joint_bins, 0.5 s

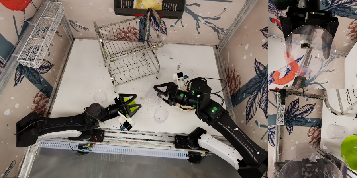R joints 40 43 44 -19 -27 71, 169 -66 294, 35 90 -28, 5 -31 -95, 72. L joints -67 43 8 48 0 79, 121 31 264, 39 -89 22, -10 -28 -96, 89. Camera -176 32 951, 47 2 -88, 7 -100 1

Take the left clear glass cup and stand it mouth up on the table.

128 122 130 121 123 146 88 128 128 128 129 128 128 255
